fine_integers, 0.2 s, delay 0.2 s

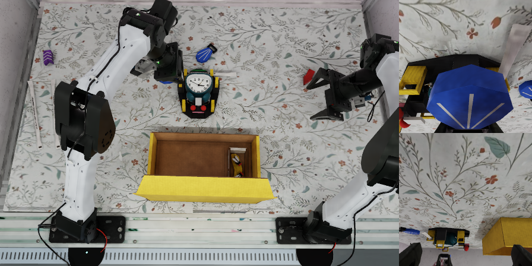R 340 -309 101, 0 52 -86, -100 0 0, 91. L 425 65 88, 0 -35 -94, 100 0 0, 32. Camera -6 11 867, 31 -1 -95, 1 -100 1
33962,-30857,10118,-19134,19144,5340,9069,42545,6539,8796,20286,20171,-3667,3175

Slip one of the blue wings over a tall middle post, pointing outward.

33958,-30858,10140,-19125,19143,5335,9100,42538,6675,7597,20246,20230,-3709,2589
